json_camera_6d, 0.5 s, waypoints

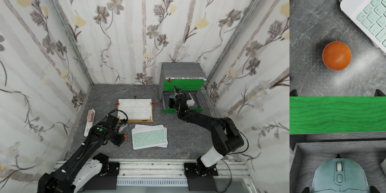R 229 21 923, -2 -40 92, 100 1 3, 61. L -171 267 776, 19 40 90, 79 48 -38, 80. Camera 878, 2 -63 -78
{"right": {"position": [0.229, 0.021, 0.923], "rotation": [0.020, -0.918, -0.396, 1.000, 0.009, 0.029], "gripper": 0.061}, "left": {"position": [-0.171, 0.267, 0.776], "rotation": [0.584, -0.782, 0.219, 0.788, 0.482, -0.382], "gripper": 0.080}}

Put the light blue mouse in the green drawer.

{"right": {"position": [0.230, 0.030, 0.944], "rotation": [0.012, -0.924, -0.382, 1.000, 0.003, 0.023], "gripper": 0.055}, "left": {"position": [-0.171, 0.267, 0.776], "rotation": [0.582, -0.783, 0.219, 0.790, 0.481, -0.380], "gripper": 0.080}}
